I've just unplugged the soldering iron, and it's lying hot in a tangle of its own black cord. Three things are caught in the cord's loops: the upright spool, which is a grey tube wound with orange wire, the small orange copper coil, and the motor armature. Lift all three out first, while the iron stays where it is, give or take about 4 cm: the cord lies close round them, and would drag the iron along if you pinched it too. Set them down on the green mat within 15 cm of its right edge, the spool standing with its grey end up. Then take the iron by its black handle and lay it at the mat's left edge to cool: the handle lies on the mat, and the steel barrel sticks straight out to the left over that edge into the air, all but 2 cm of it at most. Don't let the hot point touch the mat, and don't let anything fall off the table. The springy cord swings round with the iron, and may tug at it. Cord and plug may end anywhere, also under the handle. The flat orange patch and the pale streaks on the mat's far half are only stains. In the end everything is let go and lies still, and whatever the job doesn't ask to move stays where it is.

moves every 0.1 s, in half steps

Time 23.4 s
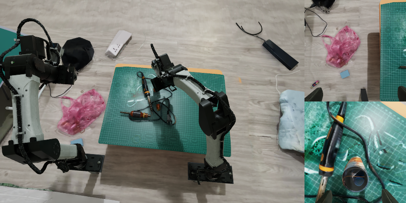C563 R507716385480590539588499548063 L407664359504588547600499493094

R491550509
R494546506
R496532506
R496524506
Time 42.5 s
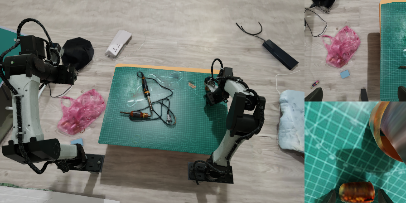C563 R581735369496599515592498539054 L407664359504588547600499493094

R499366486
R471344484504490498500
R442338474506480498500
R403376459502468498500
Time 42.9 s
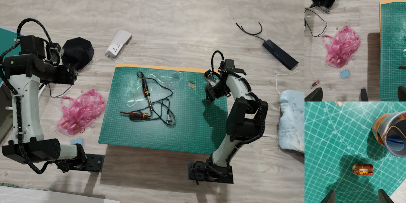C563 R575719369496599516590497544054 L407664359504588547600499493094

R380416449498462496500
R376444445496458494500
R378452449498460494500
R382454449498460494495
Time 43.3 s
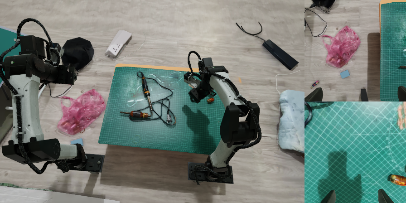C563 R552715363492599511576499565053 L407664359504588547600499493094

R386452450500462494495
R388450454502462494500
R387446462504462494500
R387446470506462494500
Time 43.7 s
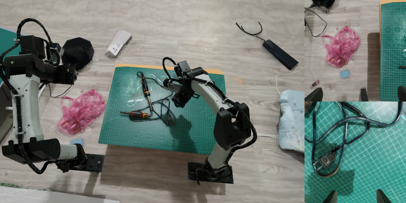C563 R530712356491599508559499581050 L407664359504588547600499493094

R385454470504462494500
R387468468499462492500
R391474466497462490500
R391472466497462490500
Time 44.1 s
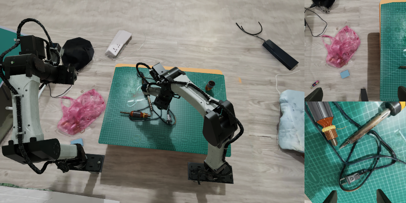C563 R508710351490599506539499592050 L407664359504588547600499493094

R391468466499462490500
R397482470499462490500
R404498473499462490500
R435534485499472490500
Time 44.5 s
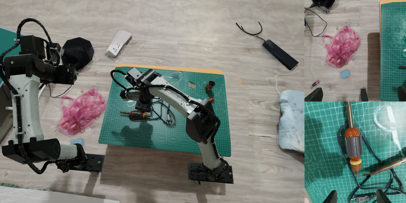C563 R487711347490599503521499598050 L407664359504588547600499493094

R460560497499480490500
R484562507501488492500
R487560519504492498500
R496536520506494500500
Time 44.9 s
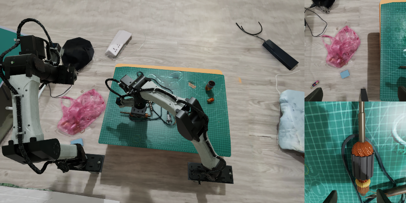C563 R483723346494600499516502599050 L407664359504588547600499493094

R495512518508494501500
R497496516508494501500
R501490514508494501500
R503490512506494500500
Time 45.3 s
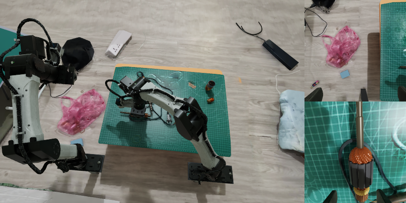C563 R482725346493600499516502599050 L407664359504588547600499493094

R505490512506494500500
R505488512506494500500
R505488512506494500500
R505488510506494498500
R507488510506494498500
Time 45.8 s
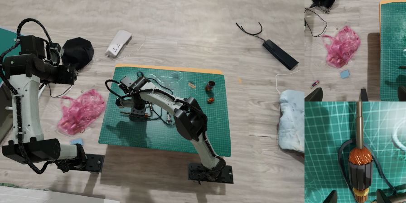C563 R482725346493600500515501599050 L407664359504588547600499493094

R505488510506496500500
R503488510506496500500
R503488510504496500500
R505488508
R503488510
R501488510504496500500
R501488510504496500500
R501488510506496500500
R501488508506496500500
R501488510
R501488510
R501488510
R501488510
R501488510
R501488510
R495504510
R491518509
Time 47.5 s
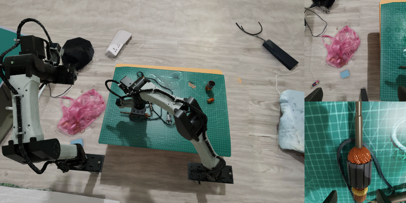C563 R483725347494600501514500599050 L407664359504588547600499493094

R489532509
R490540507
R494542504
R494530502
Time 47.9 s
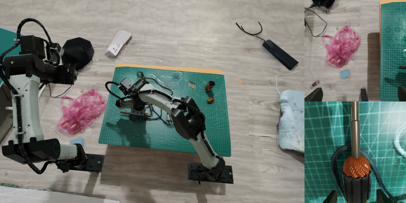C563 R482730348494600501514500599050 L407664359504588547600499493094

R494522502
R494520502
R496522502
R496526500
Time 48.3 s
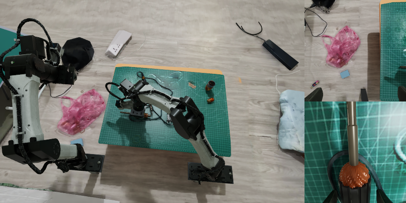C563 R481732348493600502514499599050 L407664359504588547600499493094

R496526500
R498522500
R498514498
R500510498
